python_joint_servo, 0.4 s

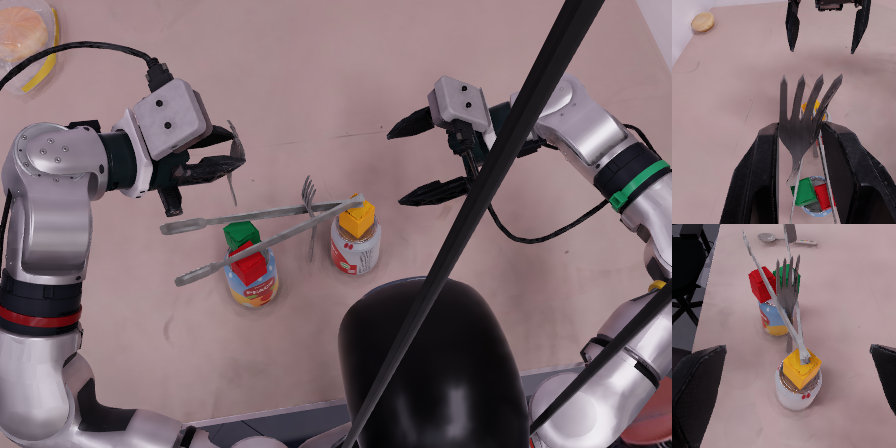R joints -105 -73 88 14 80 13 67, 322 -70 236, 9 88 -47, 100 -10 1, 83. L joints -101 80 -48 13 -56 40 -77, 309 112 337, 29 -82 -49, -95 -21 -21, 24. Camera -105 94 906, 48 -10 -87, -20 -98 0
right.servo_j([-1.826, -1.277, 1.537, 0.247, 1.403, 0.230, 1.174])
right.gripper.move(0.083)
left.servo_j([-1.761, 1.402, -0.836, 0.221, -0.975, 0.694, -1.344])
left.gripper.move(0.024)

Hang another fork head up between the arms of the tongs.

right.gripper.move(0.084)
left.servo_j([-1.814, 1.346, -0.837, 0.259, -1.049, 0.886, -1.300])
left.gripper.move(0.000)
